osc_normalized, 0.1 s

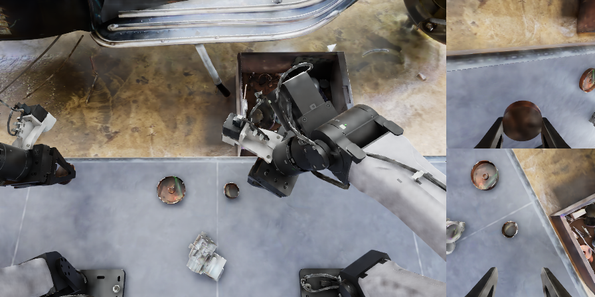R 201 -87 295, 10 38 -92, 88 -46 -9, 47. L 208 295 251, 10 -38 -92, -3 -92 38, 39. Camera 8 -16 884, 37 -1 -93, 0 -100 1

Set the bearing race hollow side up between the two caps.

[0.013, -0.027, 0.026, 0.083, -0.022, 0.017, -0.03, 0.012, -0.078, 0.027, -0.077, 0.002, 0.000, 0.37]
